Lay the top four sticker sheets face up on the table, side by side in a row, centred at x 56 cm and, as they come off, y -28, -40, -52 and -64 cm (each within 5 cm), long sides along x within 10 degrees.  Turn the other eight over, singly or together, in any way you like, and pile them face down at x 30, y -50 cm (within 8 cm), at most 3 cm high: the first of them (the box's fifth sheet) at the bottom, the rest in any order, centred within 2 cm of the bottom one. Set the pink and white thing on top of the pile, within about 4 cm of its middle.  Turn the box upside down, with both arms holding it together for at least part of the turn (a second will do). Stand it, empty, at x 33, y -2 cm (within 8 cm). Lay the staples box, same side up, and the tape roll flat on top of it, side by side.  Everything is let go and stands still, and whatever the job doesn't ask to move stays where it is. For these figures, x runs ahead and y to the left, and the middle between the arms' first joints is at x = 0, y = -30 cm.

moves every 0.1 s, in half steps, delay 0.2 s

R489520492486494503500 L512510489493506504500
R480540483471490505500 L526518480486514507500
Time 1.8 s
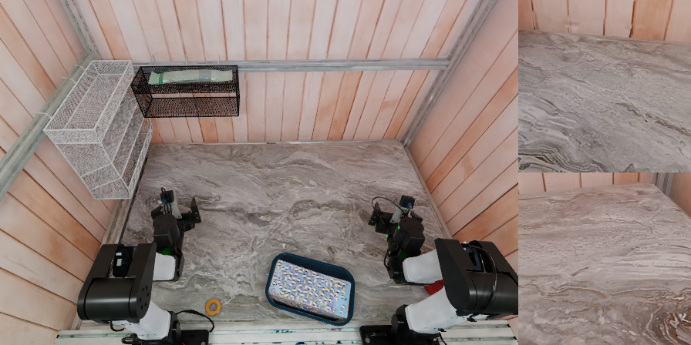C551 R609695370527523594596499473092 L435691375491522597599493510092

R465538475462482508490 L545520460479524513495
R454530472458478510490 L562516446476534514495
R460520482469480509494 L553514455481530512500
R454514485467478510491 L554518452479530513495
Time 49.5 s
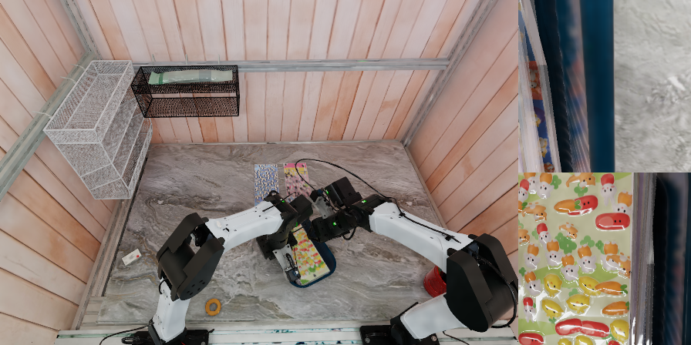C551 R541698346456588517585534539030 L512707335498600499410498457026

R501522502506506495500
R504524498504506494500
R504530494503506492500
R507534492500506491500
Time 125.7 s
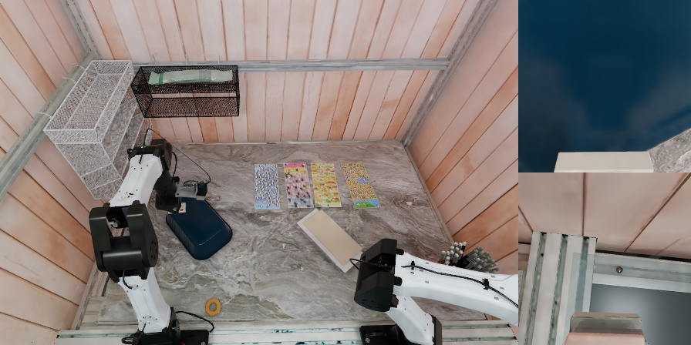C551 R643657270562578498511489401030 L435692368503600501513500401030

R497476555503484496500 L521552507494508501500
R498484557504482498500 L507554505494504501500
R498486562504480498500 L503556501
R500488554504484498500 L499550498
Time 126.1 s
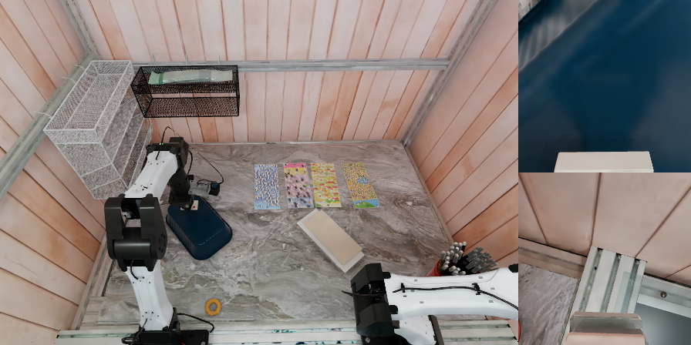C551 R642652283564576512528491404030 L442696372503600500505499400030

R498490555504484498500 L500540496
R497492560504482498500 L500530496
R498494555502484499500 L500524496
R497494555504484500500 L501524493494502501514
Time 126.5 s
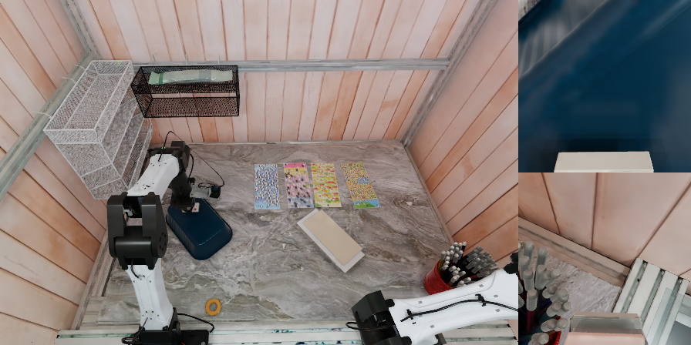C551 R640651294561575525544494411030 L442700373503600500505499400030

R495494561504484500500 L500524491494502501514
R496494558504486498500 L499524489494502501509
R491494563505484497500 L500518491494500501509
R490492564507486496500 L500508496496500500509
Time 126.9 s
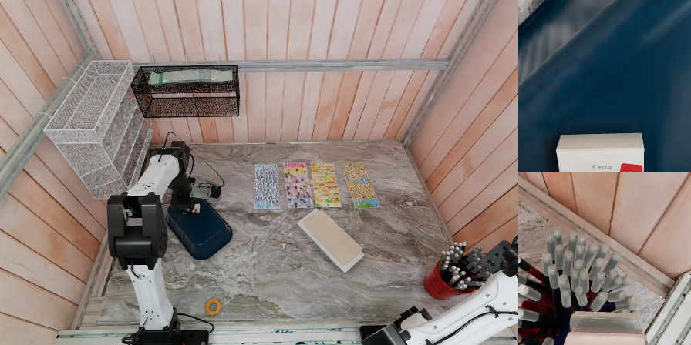C551 R635651305553576537560497420030 L442701373503600500505500400043

R490492565507486496500 L501498497498500501505
R485496568508488498500 L502480499
R482498570509488500500 L500466500
R475500575511488499500 L500454500
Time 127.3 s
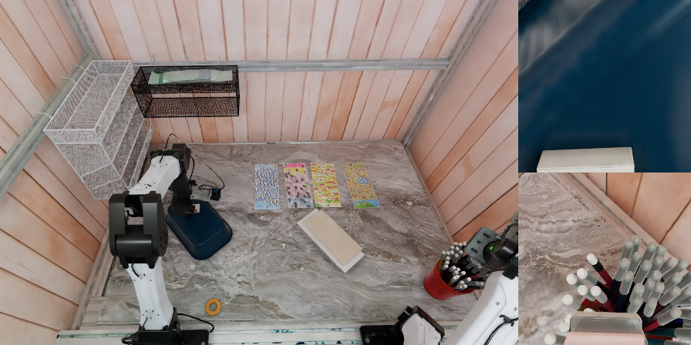C551 R629651315544576547572501431030 L442703372503600498504498400051

R473506574509488500500 L503440492500494500500
R470514573507490501500 L505432479497490499500
R468524574505490502500 L507422470497486499500
R483522556 L507428474500488500500
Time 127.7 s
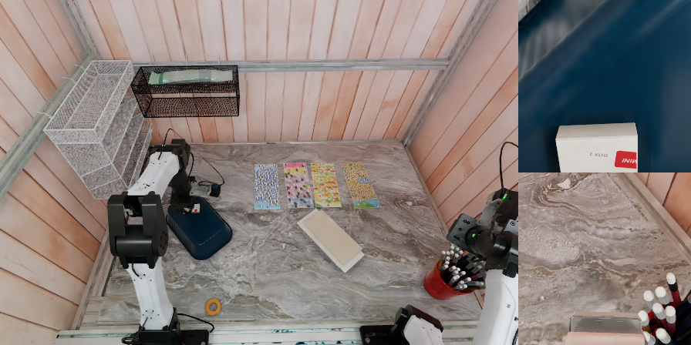C551 R620651326534575556582505444030 L442698373503600498505497400051

R481524556503498501500 L509440464503480501500
R476526559500498500500 L513456455503474501500
R461532569498492501500 L515468445503468501500
R474530556500496500500 L511476454503472501500
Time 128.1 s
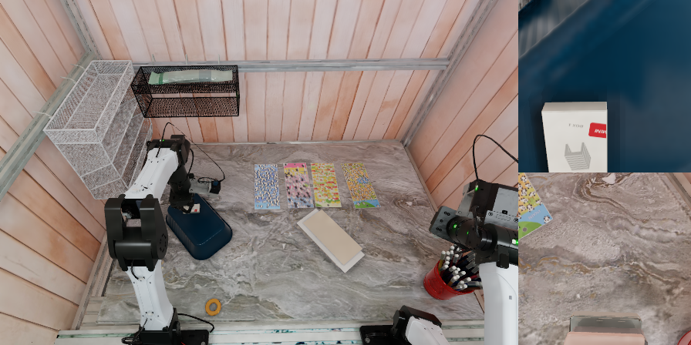C551 R613654333525576559588508452030 L443692370503600496510496401051

R474534551500498500500 L509478460503470501495
R468538552499498498500 L510480461505466502495
R453540557499492498500 L513482455505464502500
R469534549 L510480466507470501500
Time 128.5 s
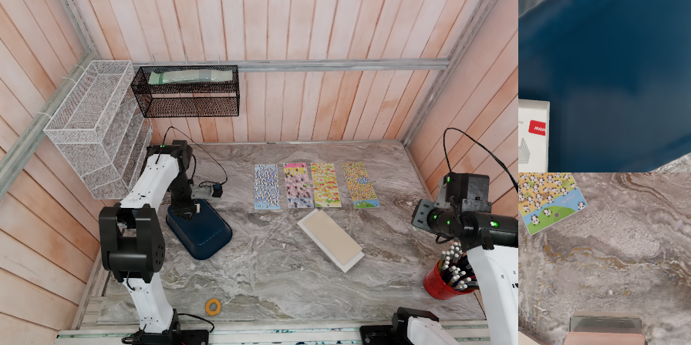C551 R605659341517580558591509460030 L445691362503600495522494403049

R471538544498500496500 L510478470509470500500
R464540545498498496500 L511480468509466500500
R450550548496494496500 L514484457507464501500
R464544540496498496500 L511482468507470501500
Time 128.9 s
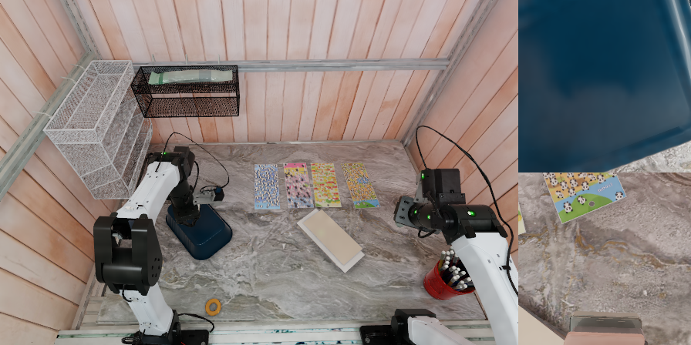C551 R597664346511582556594509468030 L447690355503600495535494406047

R463546534497500495500 L510482470507470501500
R460548531497500495500 L510484466507466501500
R446558532495496494500 L513486455505464502500
R463550528496500493500 L510484466507470501500
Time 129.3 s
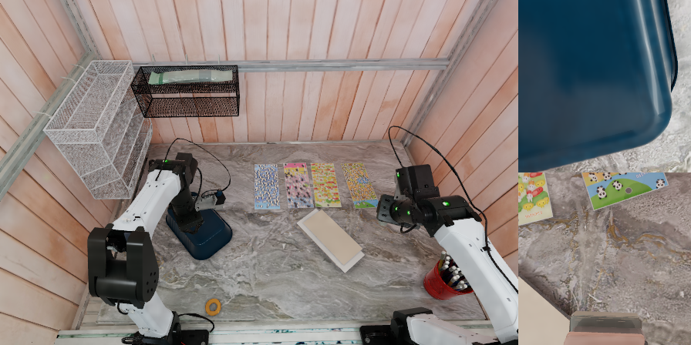C551 R588670351506585553596509475030 L449690349503600495547495412047

R463550523496500493500 L509484469507468501495
R458552519498500492500 L507490465504466500495
R445562519495496491500 L511492456504464500500
R461554515497498490500 L508490467507470501500
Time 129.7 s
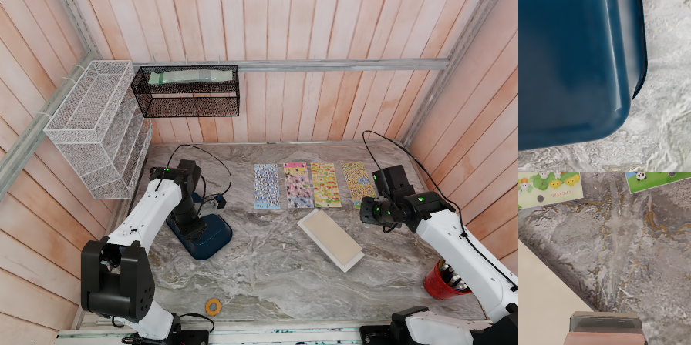C551 R579677353503587549598508481030 L451690342502600496558495419044

R462554510497498490500 L511490465507466501500
R460554505498498487500 L511494461507462501500
R454560503496496488500 L511498456505462502500
R461562497494496488500 L515502445505456502500
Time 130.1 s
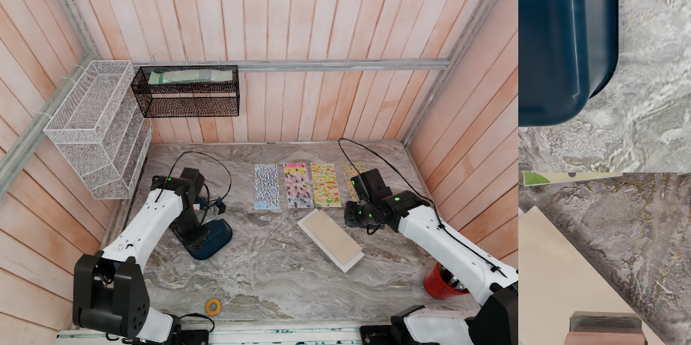C551 R570684353500589545599506488030 L453690336502600496568496427043

R472556494495498487500 L517506440505448502500
R487538497498500487500 L519512432505442502508
R501528502502504490500 L519516432507438501508
R512520505504506489500 L519520432507436501511
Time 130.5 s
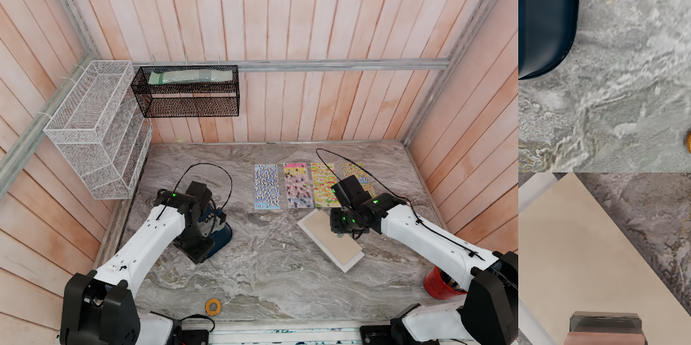C551 R562691351500592540600503495030 L457692325502600496580496440044

R512518505504508491500 L519524432507434501507
R512518505504506489500 L519524436507436501510
R513518504504506489500 L518522446506438499507
R511516504503506492500 L512516462506446499500
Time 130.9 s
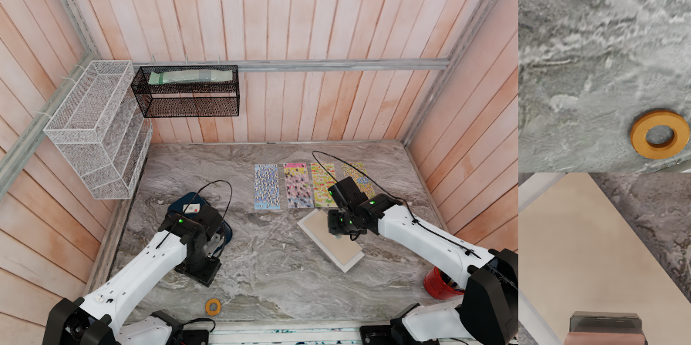C551 R561692351500592540600502495030 L461697312501600496592497461058

R506510504502504495500 L510512470506452499506
R502502504 L510510475506458499505
L509510478506464499500
L505508484506468499500
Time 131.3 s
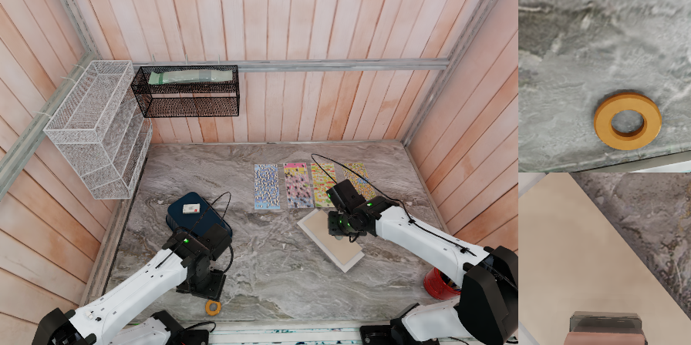C551 R562694352504591541600499493030 L463700304501600497598498480066

L504506487504472500500
L502502495504478500500
L502502495506482499500
L501502493506482499500
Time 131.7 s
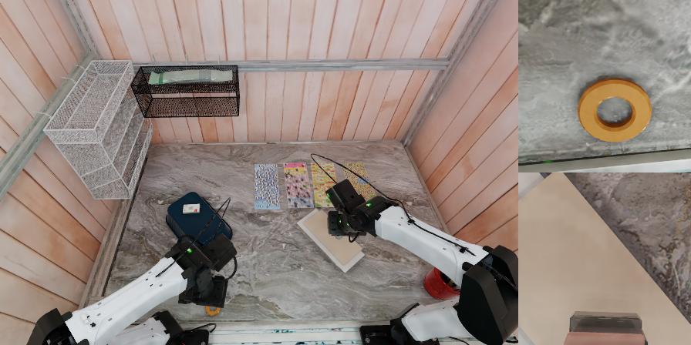C551 R563694352505591541600498493030 L465702300501600497600499492067

L501504488504484500500
L502502490504484500500
L500500496504486500500
L498498501506490499500
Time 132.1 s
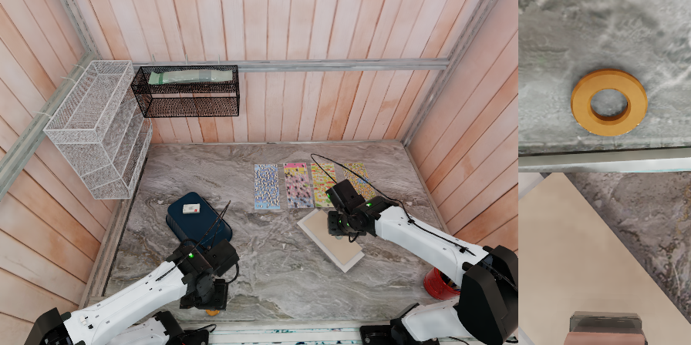C551 R563694352505591541600498493030 L466703298501600497600499497067

L497498504506492499500
L497498504506494499500
L496498504504494500500
L496498504504496500500
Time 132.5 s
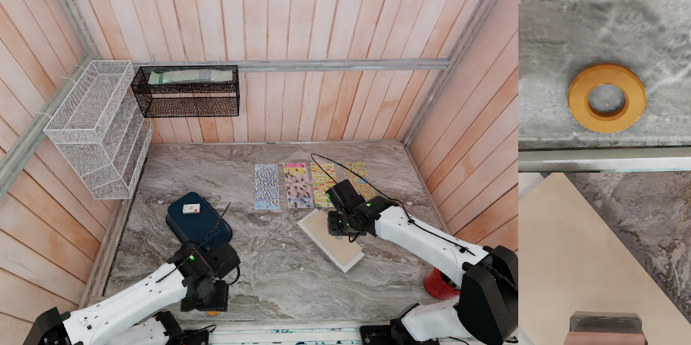C551 R563694352505591541600498493030 L466703297501600497600499500067

L496498504
L497498504
hold
hold
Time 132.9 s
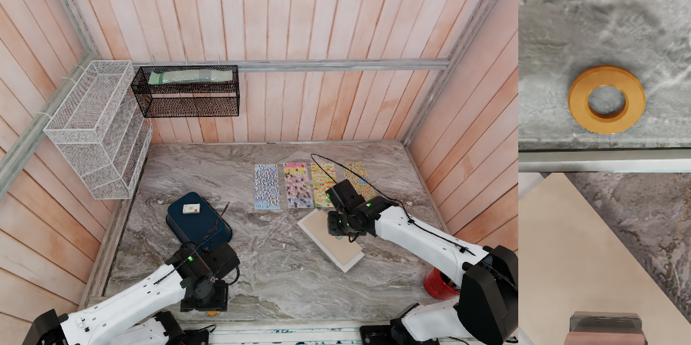C551 R563694352505591541600498493030 L466703297501600499600499501067

hold
hold
R495508512504500503500 L508514512504500496500
R488518522507500505500 L518528522507502492500
R486544530509500504500 L518554527507502492500
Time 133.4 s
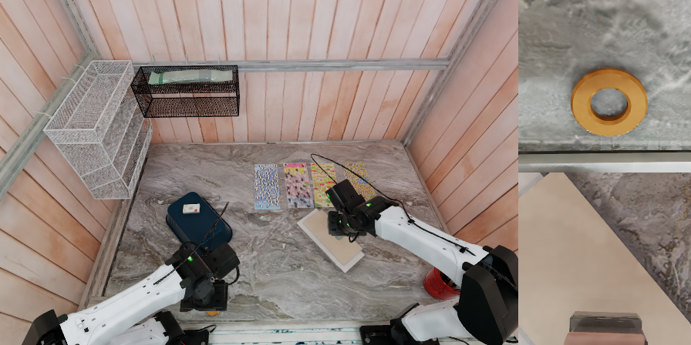C551 R563694352505591541600498493030 L466703298501600500600499502067

R489566532507500505500 L518570531505502493500
R497580520 L513570525504502496500
R502576513503500501500 L512562519504502496500
R504556507503500501500 L511548512504502496500
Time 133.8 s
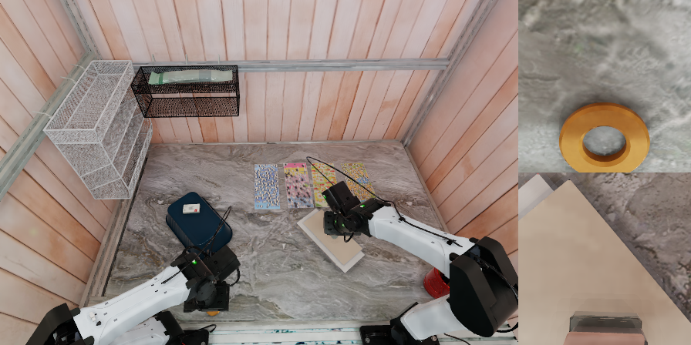C551 R561701355504591542600499493030 L466712299501600500600499502067

R505544506502500499500 L507540510503502496500
R507530501 L503526505502502499495
R510522497 L500514504500502500495
R512516494499500498514 L500504504500500500491
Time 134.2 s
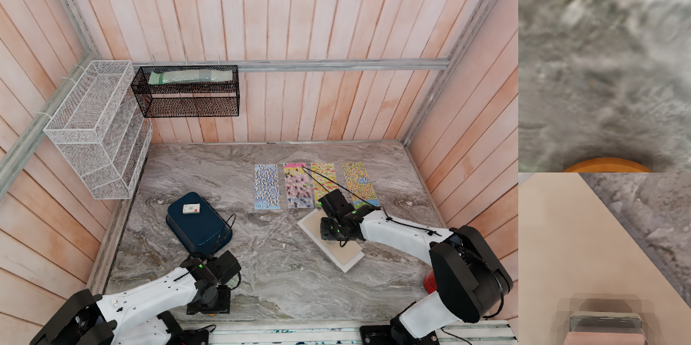C551 R560709355504591541600499493030 L466720299501600499600499502066

R511512495499500498514 L498504501500500500491
R513508491496500497517 L495502498498500501491
R515506490496500496509 L493502495496500502491
R520494481493500495505 L487490491494500505491
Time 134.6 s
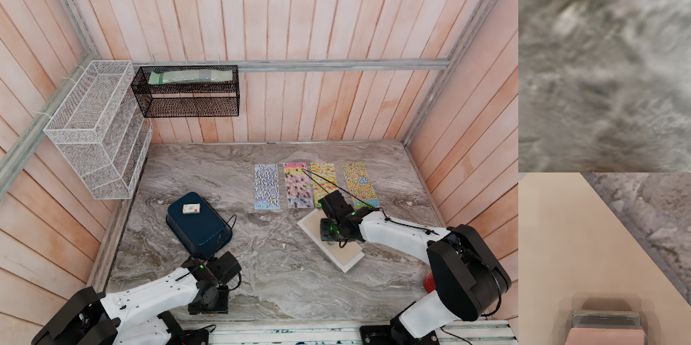C551 R560710355504591541600499493044 L466721300501600500600499502055

R525482474493500495500 L481478485493502508491
R529454469493500495500 L481452485493502508491
R531426469496500497500 L488430490494502505491
R530402471 L504420504499502498495
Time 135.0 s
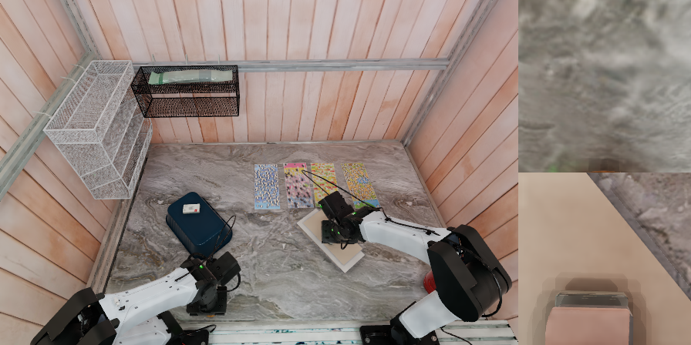C551 R562710352506592538600496494050 L465720298499600498600501502045

R534396469 L510422511503502496495
R529422474497500499500 L503450505501502497495
R525450478496500497500 L497472499498502501506
R519476484496500497500 L493488495
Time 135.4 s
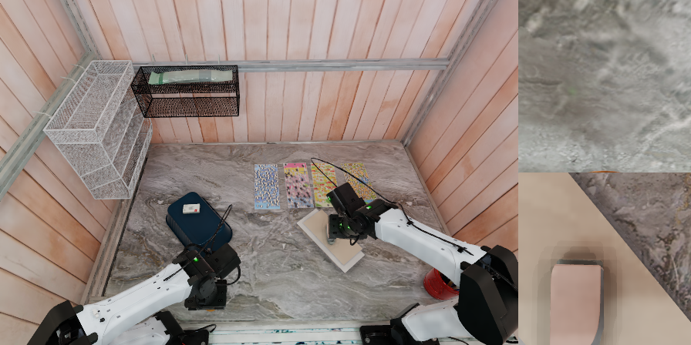C551 R564695350505592540600498493050 L467708300501600500600499502045

R514482488 L496492497
R511476495503500501500 L501492502
R507472501506500504500 L502492504
R508470503508500503500 L502492504
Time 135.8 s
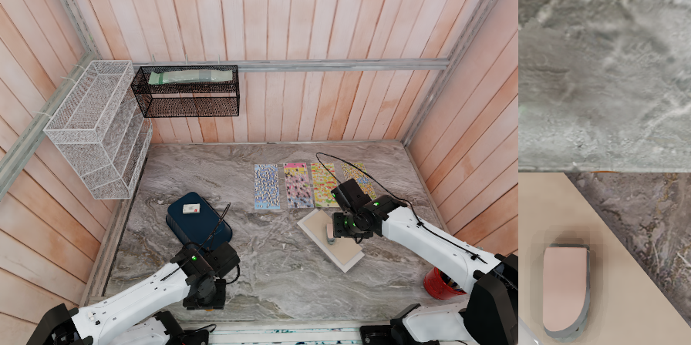C551 R566691348506592538600496494050 L466707299500600499600500502045

R506472504506502504500 L502496504
R508478503505502502500
R508484503
R509488500
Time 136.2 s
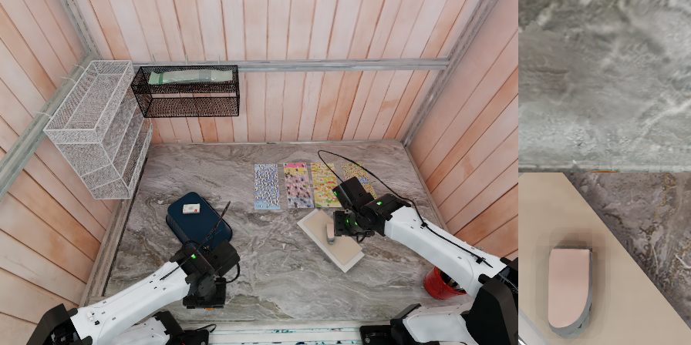C551 R565689349505592540600497494050 L466706300500600499600500502045

R509488500
R509488500
R507490501
R505494502
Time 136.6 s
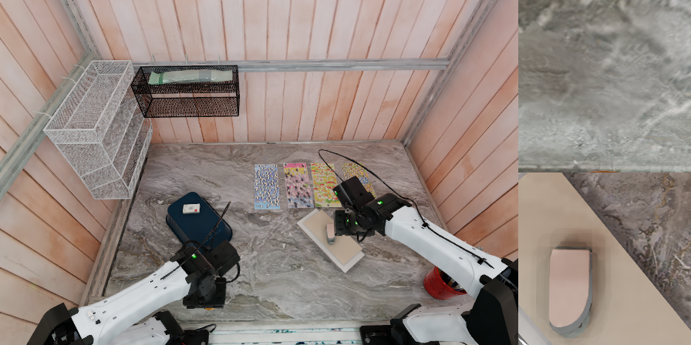C551 R566688349505592540600498494050 L466706300500600499600500501045

hold
hold
hold
hold
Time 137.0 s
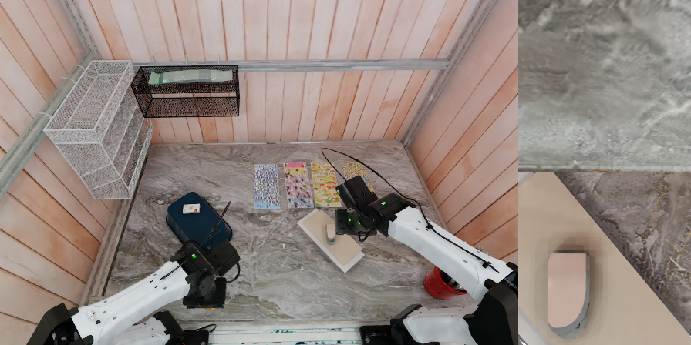C551 R566687349504591541600498493050 L466706300500600499600500501045

L496486500498498501500
L488470499495498503500
L488444520496494502500
L487428536496492502500
L487442554498486501500
L485462564498484501500
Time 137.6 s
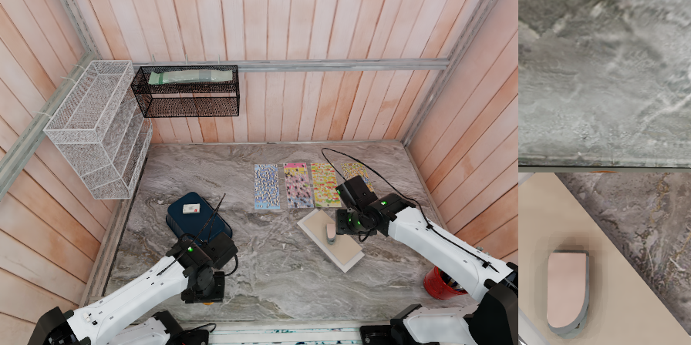C551 R566687349504591541600498493050 L465700303501600500600499506045

L484482566498482501500
L490490547498488501500
L491494554499486498500
L490498565501482497500
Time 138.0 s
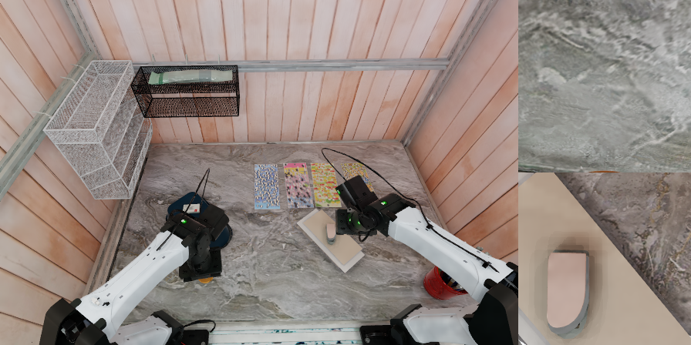C551 R566687349504591541600498493050 L463693315501600500598499518045

L487502581501474497500
L491504588502474499500
L490502590502472499500
L489502584504472498500
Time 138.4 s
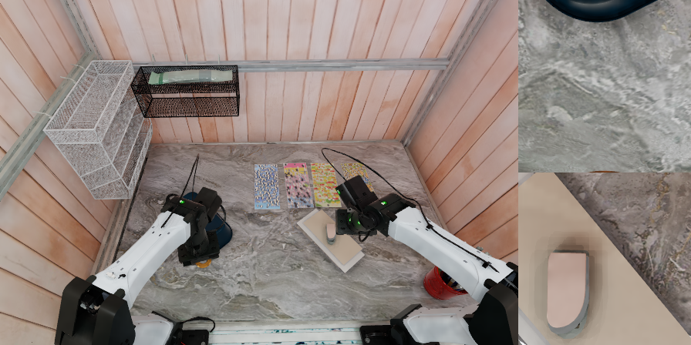C551 R566687349504591541600498493050 L461692325500600499595500530045

L487502585504470498500
L486502583502470499500
L489504584502470499500
L489512584502470499500
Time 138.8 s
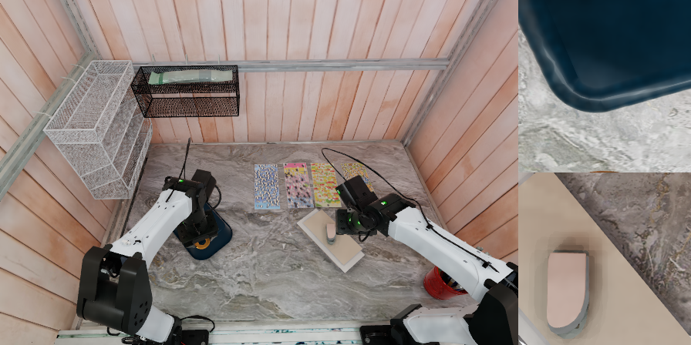C551 R566687349504591541600498493050 L458693340500600499590500543045

L490518581504472498500
L491520572504476498500
L496534554504482498500
L497546539504488498500
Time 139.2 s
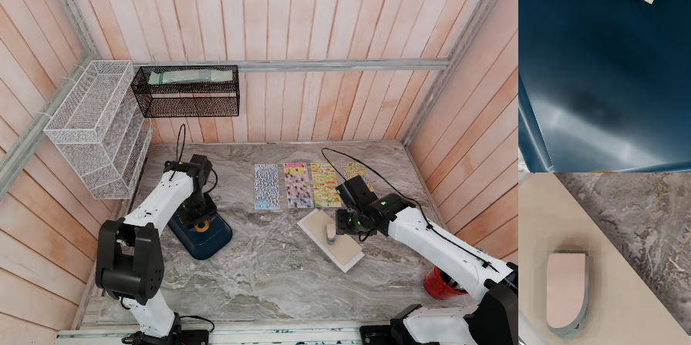C551 R566687349505591541600498493050 L456694353501600500583499555045

L501550520502494499500
L501554506499496498500
L501542493
L500530491496496500500
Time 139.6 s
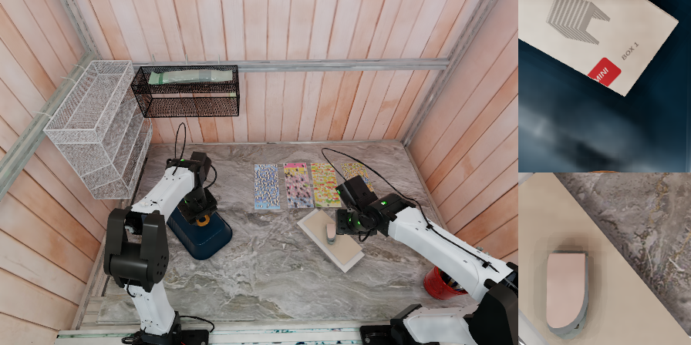C551 R566687349505591541600498493050 L455699359501600502580498559045

L501518493496496500514
L501516493496496500514
L501512488493498499517
L500508487493498499509
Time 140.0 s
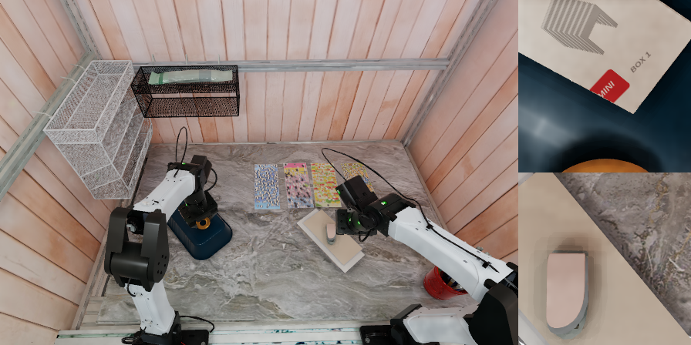C551 R566687349505591541600498493050 L455701359501600502580498560054

L500494482491498500505
L499482480489498501500
L500460482491498500500
L499444485493498499500
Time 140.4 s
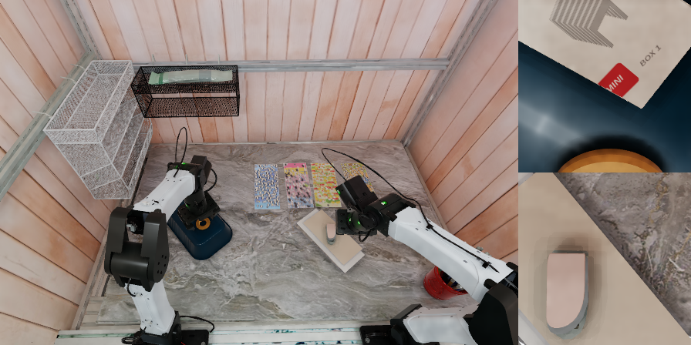C551 R566687349505591541600498493050 L455701358501600500580500560066

L501440493497498499500
L502438499502498499500
L503458496
L502476490
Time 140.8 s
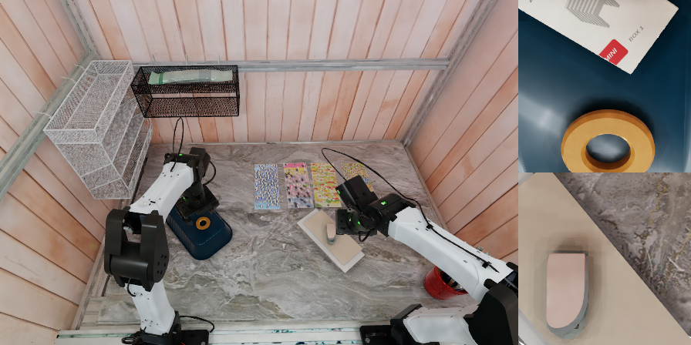C551 R566687349505591541600498493050 L455693359501600500580500560066

L500492487
L501494488
L503494492
L501494493
